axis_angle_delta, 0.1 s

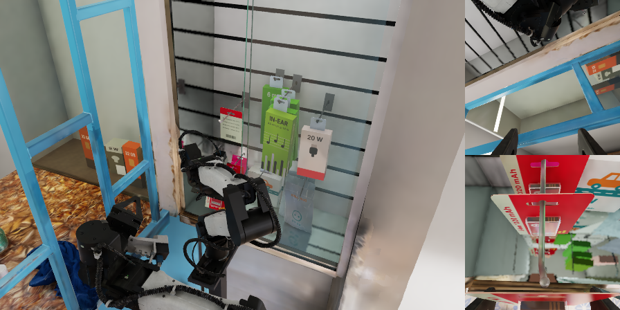R 80 -352 113, 0 -70 -71, -100 1 -1, 79. L 122 9 299, 24 -97 3, 44 8 -90, 53. Camera -343 515 847, 33 -78 -53, -92 -39 0

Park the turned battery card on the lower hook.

right position: 0.1 -0.2 0.2; rotation: -0.32 -0.33 0.89 0.5; gripper: 6.8
left position: 0.0 0.0 0.0; rotation: 0.18 0.98 -0.08 0.1; gripper: 5.4
